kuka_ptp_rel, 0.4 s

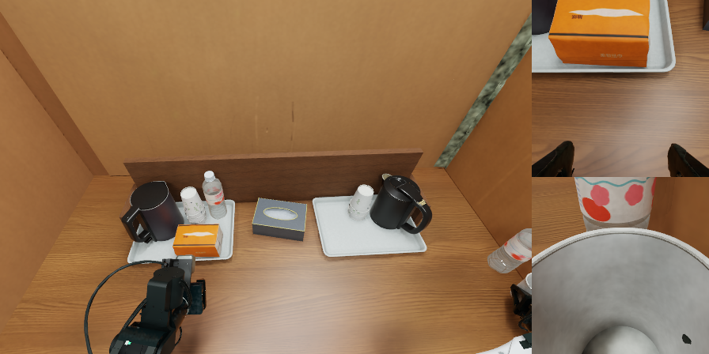R joints -82 124 67 10 -59 -42, 199 -689 71, 89 -25 -37, -27 -96 -1, 60. L joints -10 33 28 -41 -8 -7, 216 233 153, 71 1 -70, 1 -100 0, 54. Camera -43 31 820, 69 0 -73, -2 -100 -2

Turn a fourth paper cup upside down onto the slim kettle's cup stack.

R: PTP_REL {A1 1.22, A2 -3.92, A3 1.56, A4 -13.56, A5 3.85, A6 -10.36}
R: GRIP(53.1)
L: GRIP(54.4)
